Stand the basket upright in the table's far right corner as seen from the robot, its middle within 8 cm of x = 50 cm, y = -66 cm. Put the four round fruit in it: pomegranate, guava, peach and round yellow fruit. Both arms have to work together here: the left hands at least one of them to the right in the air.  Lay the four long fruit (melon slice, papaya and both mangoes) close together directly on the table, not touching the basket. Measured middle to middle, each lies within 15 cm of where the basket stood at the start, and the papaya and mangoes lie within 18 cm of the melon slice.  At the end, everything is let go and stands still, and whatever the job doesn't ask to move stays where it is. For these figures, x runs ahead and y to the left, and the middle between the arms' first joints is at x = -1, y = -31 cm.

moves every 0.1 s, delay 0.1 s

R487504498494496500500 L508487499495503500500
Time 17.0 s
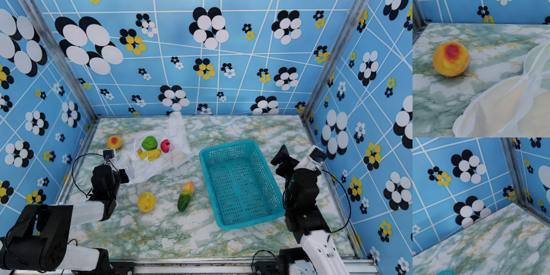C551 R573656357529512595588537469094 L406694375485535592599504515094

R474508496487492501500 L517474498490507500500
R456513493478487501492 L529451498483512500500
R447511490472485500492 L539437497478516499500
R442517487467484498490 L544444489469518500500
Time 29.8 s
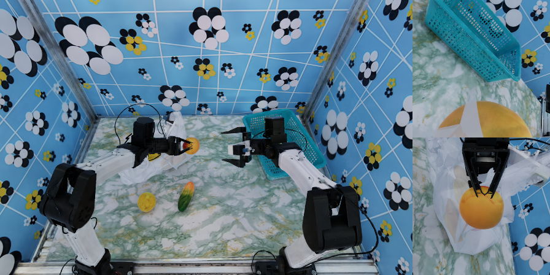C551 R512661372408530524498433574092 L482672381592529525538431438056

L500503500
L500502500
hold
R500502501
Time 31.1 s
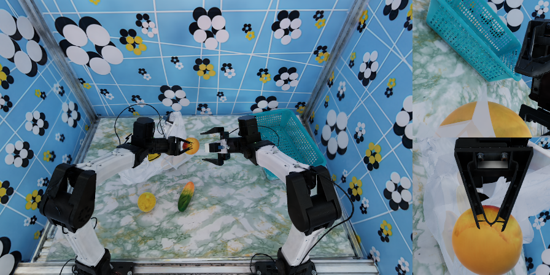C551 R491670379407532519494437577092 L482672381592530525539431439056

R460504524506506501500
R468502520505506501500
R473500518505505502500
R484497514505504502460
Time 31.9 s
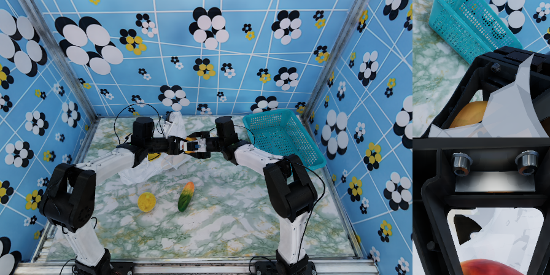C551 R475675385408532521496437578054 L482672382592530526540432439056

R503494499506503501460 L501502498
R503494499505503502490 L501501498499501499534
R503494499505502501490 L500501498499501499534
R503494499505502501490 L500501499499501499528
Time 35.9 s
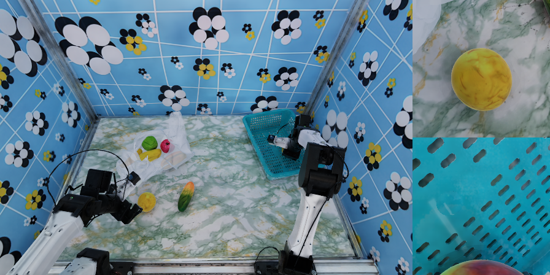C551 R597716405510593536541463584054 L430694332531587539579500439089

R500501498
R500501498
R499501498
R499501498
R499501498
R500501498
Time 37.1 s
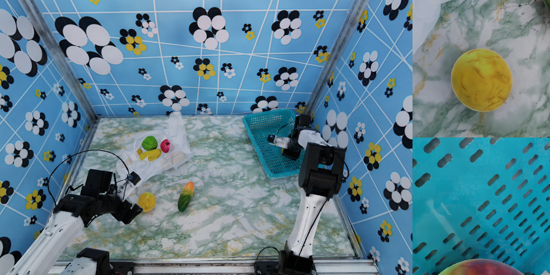C551 R597715406511592539540460583070 L430695332531587539579500438089

R496507491495500502500 L517542526
R496489489495500502500 L516537530505498500500
R496471488495500502500 L514528534508497499500
R495442487496499502500 L512515534511497498500
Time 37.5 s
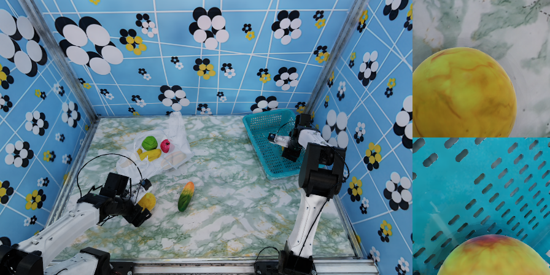C551 R597715405511592537540462583083 L435712334531590530577495437089

R496413494 L511511531510497499500
R481394500513494505500 L507504523508497499500
R464391498521489509500 L504499517507498500500
R440411487525482517500 L501496512506498500460
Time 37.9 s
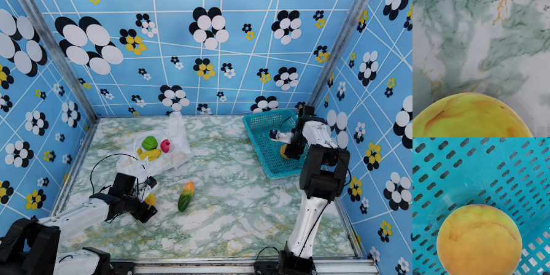C551 R594700398506595530541471586083 L438717340532588535578497437089

R422434484526476523500 L500497508504498500460
R412451485527471527505 L499498505503498501460
R410452492530469528505 L499498504502498501460
R410445496533468529505 L499482503502498501460
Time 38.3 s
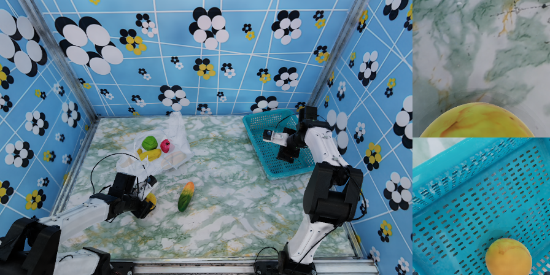C551 R572687386478589540531468590086 L438717342532587538578498438060

R409438497535467530500 L499466503501499500460
R408434495535466530500 L506443508502499495490
R409435491534465531500 L514427515502498490490
R410435487533464531500 L531436524499497479490
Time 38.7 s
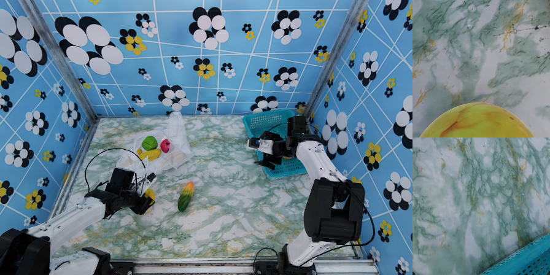C551 R545681380442570542515459590089 L439706345533585542579500439060

R413435484531464531500 L544451530496498469490
R428438487529469527500 L554463536493500462490
R443442490526475523500 L561462543494501458490
R466450496521484517500 L566449552498504456490
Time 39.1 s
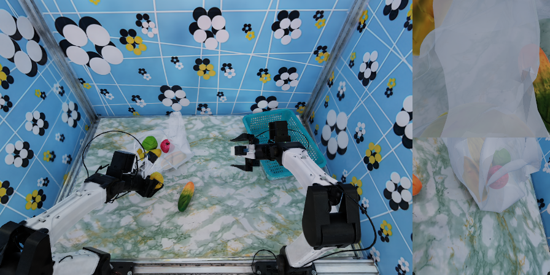C551 R520673373416546529500446584089 L451694354551576540578477442060

R482458501517490512500 L568439557500506455490
R491464503514495509500 L566437556500510457490
R494468503512496507500 L564438552499513459490
R495471503511497506500 L554444539500514467490
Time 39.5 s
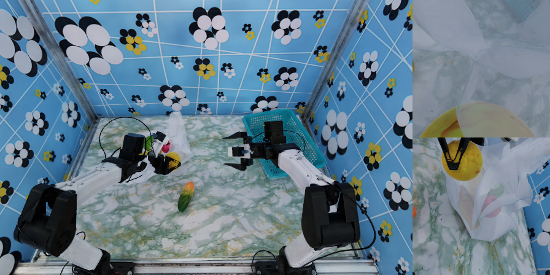C551 R514669372410537524498441580089 L468685372577553536564446445060

R495471503511497505500 L544451527500514473490
R496474503510498504500 L528461512502511482490
R497478503509498503500 L516470504503508488490
R498483503506499502500 L509478499503506493490
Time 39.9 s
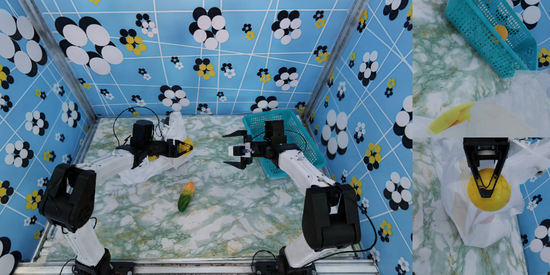C551 R513665372408532524499437577089 L479677382589535529545432443060

R499490503504500501500 L507482500503505495490
R499495503 L506484501504504496490
R500499501 L506484501504504496490
R500501501 L504487501504503497490
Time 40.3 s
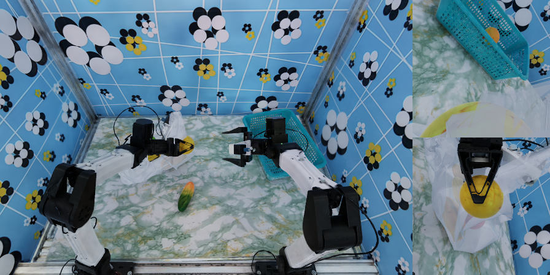C551 R513661373408529525499433574089 L480674382591532527542430442060

L503493500503502498490
L501498500
hold
hold
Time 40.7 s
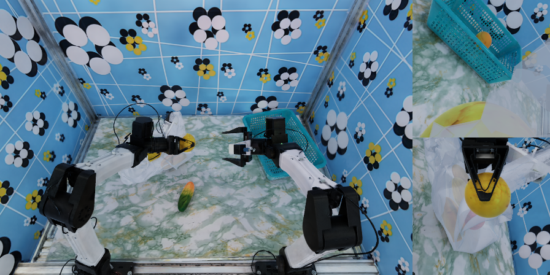C551 R513661373408529525499433574089 L481671382592529526539431439060

hold
hold
R485502508
R468502515499500498500
R448506524
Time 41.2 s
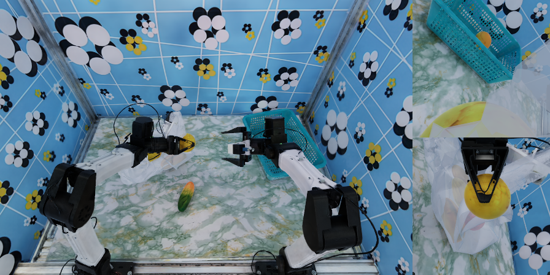C551 R510660373407529524498433574089 L481671382592529525538431438060

R438513533
R439524533498504499500
R444526532498506499500
R454522528500507500500
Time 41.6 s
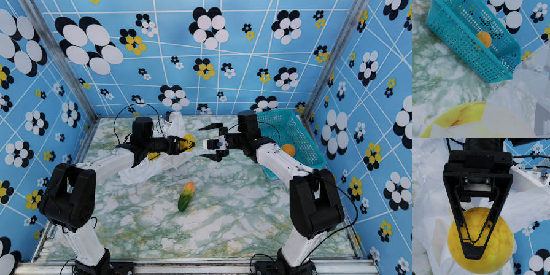C551 R489663378407530520494434575089 L481671382592529525538431438060

R461516527501507501500
R469513524502506501500
R474512522502505500500
R484510517501504500460
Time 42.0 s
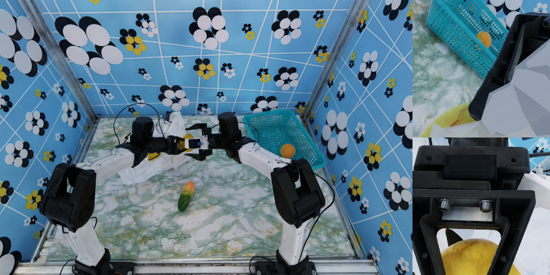C551 R476667383407530522496434575089 L481671382592529525538431438060

R493508513501504500460
R499505512502504500460 L500503498
R500504512502504500460 L501502497
R502505507502504500460 L501502497
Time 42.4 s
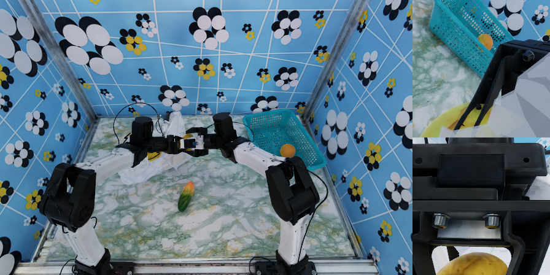C551 R473669384407531522496435576063 L481671383592528527539432438060

R505507502502504500460 L501502497
R504506502502503501490 L501502497498501500530
R504506502502503500490 L501501497498501500530
R504504502502502500490 L501499498498501500526
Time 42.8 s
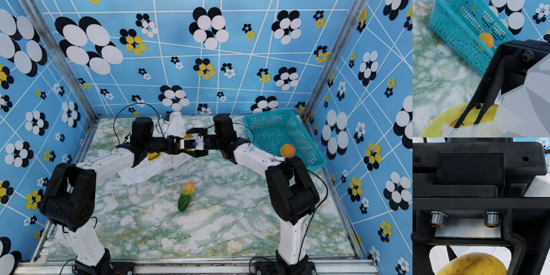C551 R473670384408530523497435576063 L481672382592529526539432438076

R504504500
R520501495499502500490 L485495497
R536498492496503499490 L472489494
R546497493486511500490 L452488495502496504500
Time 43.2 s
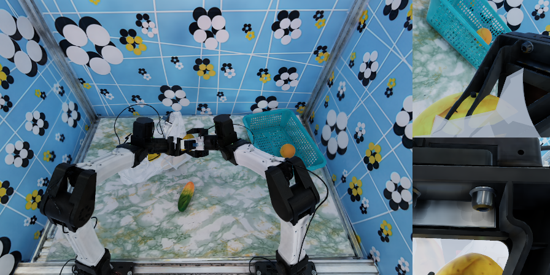C551 R475671384408531525498435576063 L481673381592530524538430440090

R550492499477517502490 L434487497505492508500
R545498499469522503490 L431498507507487518500
R542509501463525503490 L436513515506484526500
R542517502460528503490 L440528523504483534500
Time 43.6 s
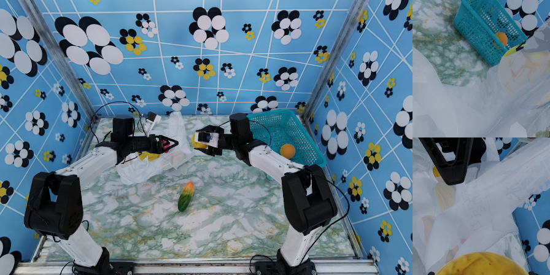C551 R490667385412534534514449585063 L462670383587537534550435443090

R544519503459530504490 L438531530503482539500
R545518503460531505490 L435532533502484542500
R545516502461532506490 L429539535499484545500
R545516501462533507490 L429542531495487545500
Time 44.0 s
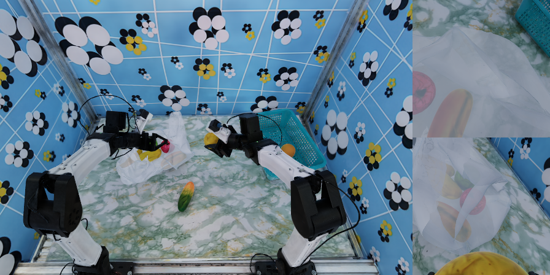C551 R502671387422544544541483589063 L447676391564560547576457451090

R544515501463534507490 L430540527493490545500
R544514501464535508490 L439531520493493538500
R544511502466535508490 L448523513494495532500
R545507504469537509490 L462514504495496522500
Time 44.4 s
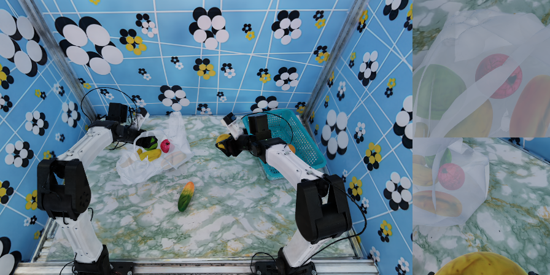C551 R515676387435557550569516570063 L432687400534581548590486459090

R545502506471537509490 L474507501497497515500
R544501505473538510490 L481503500499498510500
R544501505474539510490 L485502501500498507500
R544505504474540510490 L487500502500498505500
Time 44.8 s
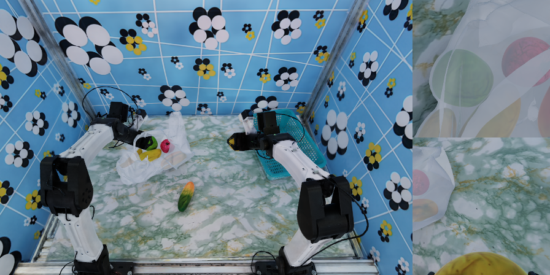C551 R528678389449567555586539533063 L427689401524586545592495460090

R545507504474540509490 L488500502500498505500
R545510504475541509490 L489500502500499504500
R545515504475541509490 L492500502
R545519502475542509490 L496501501
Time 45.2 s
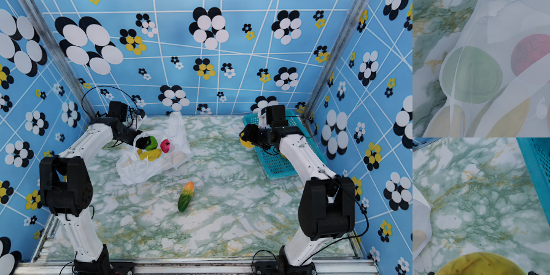C551 R541676391464574557586550488063 L425689401520587546592499461090

R546519502476543509490
R546517502478544509490
R547516501479544508490
R547517501480545507490
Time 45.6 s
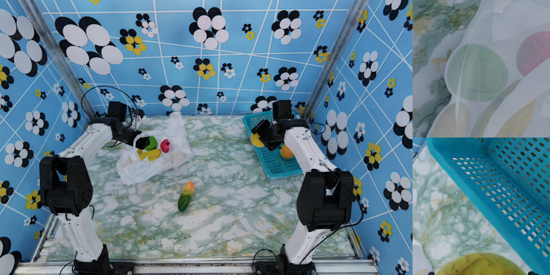C551 R552679393479582553566552445063 L424689401519587545592500461090

R547517500481545507490
R546528499482544506490
R545539499483543505490
R534558499486532503490
